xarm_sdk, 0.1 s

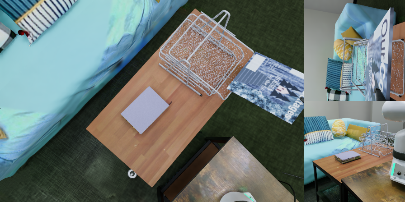R 139 -474 316, 94 8 -34, -34 -4 -94, 4. Camera 456 31 1168, 12 -10 -99, -70 -71 -1
arm.set_servo_cartesian([139.5, -473.6, 316.3, -109.9, -0.8, -84.8])
arm.set_gripper_position(39)

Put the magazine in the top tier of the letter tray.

arm.set_servo_cartesian([159.9, -471.1, 296.7, -107.6, -0.3, -84.3])
arm.set_gripper_position(0)
